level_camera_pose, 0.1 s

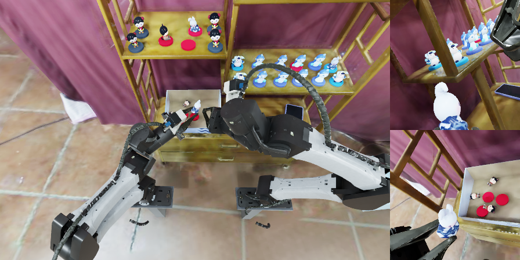R 39 492 364, -48 46 75, 84 49 25, 41. L -19 541 400, 80 -17 58, 60 38 -71, 23. Camera 839, -2 85 52, 100 2 0
R510623341452546575584549525041 L495635350580483558560538429023

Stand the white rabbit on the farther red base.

R506624345454544577583552520042 L495635350580483558560538429020
